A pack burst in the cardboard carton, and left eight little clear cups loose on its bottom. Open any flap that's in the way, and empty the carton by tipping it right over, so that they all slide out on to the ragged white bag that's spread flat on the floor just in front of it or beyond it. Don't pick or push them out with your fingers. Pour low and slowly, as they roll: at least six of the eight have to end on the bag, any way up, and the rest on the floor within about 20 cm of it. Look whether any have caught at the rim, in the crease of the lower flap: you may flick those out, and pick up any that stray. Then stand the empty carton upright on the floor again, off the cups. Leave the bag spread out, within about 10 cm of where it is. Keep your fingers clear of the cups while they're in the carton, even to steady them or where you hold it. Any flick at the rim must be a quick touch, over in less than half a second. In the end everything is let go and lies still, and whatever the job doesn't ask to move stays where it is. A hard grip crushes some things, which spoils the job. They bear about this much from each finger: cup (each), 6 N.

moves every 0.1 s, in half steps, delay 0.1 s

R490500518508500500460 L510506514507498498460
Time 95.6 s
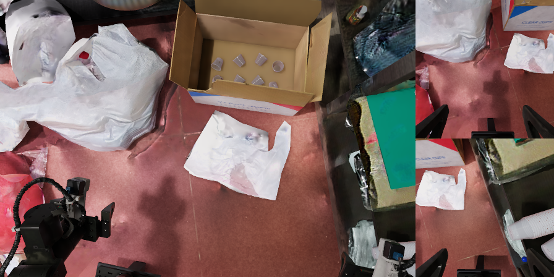C584 R573713198507590544598502480094 L414710229510587548598499483095

R479502533515502500460 L523512528514498496460
R467504559527502500469 L533520548524494491469
R459498577539504497489 L546514562535492488489
R468488578543508497494 L543500566541490488494
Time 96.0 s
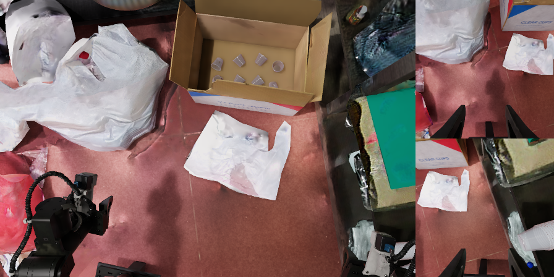C584 R569717203505589546598504482048 L418716232511586549598497482049

R473482586549510496500 L543492576546488485500
R479482594553512498500 L544492583551486484500
R482482586551510499500 L539490577546486485500
R484480593552510499500 L540490579549486484500
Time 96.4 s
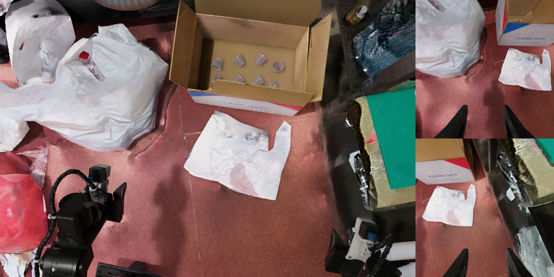C584 R563721213506581559598507482045 L425723240514578561599495484046

R486476598557510499500 L540486586553486483500
R487474590555508498500 L536484578551488482500
R491476591555508498500 L536484580551488482500
R493476596559508497500 L538482587554486481500
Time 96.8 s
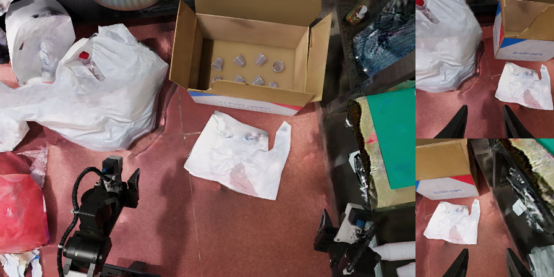C584 R560727224507570571598510481045 L431730249515568572599492487046

R493480592557508499500 L539486583551488482500
R492490594554508500500 L539498583548488481500
R493496598554508500500 L537500583548488481500
R493500598554506500500 L538498581550488480500
